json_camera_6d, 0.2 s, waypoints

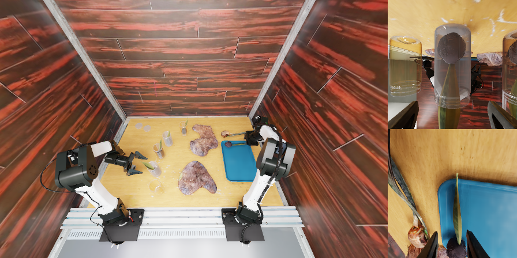R 375 90 865, -11 37 92, 3 93 -37, 35. L -303 218 714, 91 32 28, 7 -77 64, 83. Camera 797, -1 -64 -77
{"right": {"position": [0.375, 0.090, 0.865], "rotation": [0.993, 0.016, 0.117, 0.028, 0.930, -0.365], "gripper": 0.035}, "left": {"position": [-0.303, 0.218, 0.714], "rotation": [-0.416, 0.559, 0.717, 0.070, -0.767, 0.638], "gripper": 0.083}}

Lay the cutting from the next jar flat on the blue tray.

{"right": {"position": [0.324, 0.062, 0.851], "rotation": [0.959, -0.256, 0.123, 0.282, 0.909, -0.308], "gripper": 0.036}, "left": {"position": [-0.304, 0.218, 0.714], "rotation": [-0.417, 0.558, 0.718, 0.071, -0.767, 0.638], "gripper": 0.084}}
